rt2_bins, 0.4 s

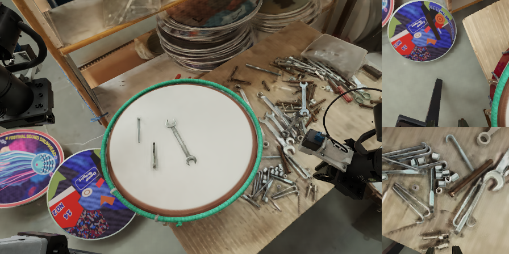R 260 -223 86, 21 46 -86, 94 -35 4, 15. L 234 332 251, 22 9 -97, 33 -94 -1, 20. Camera -8 -26 655, 53 15 -84, 15 -98 -8

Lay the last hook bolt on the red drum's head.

0 128 128 128 127 126 128 214 128 128 128 128 128 128 199
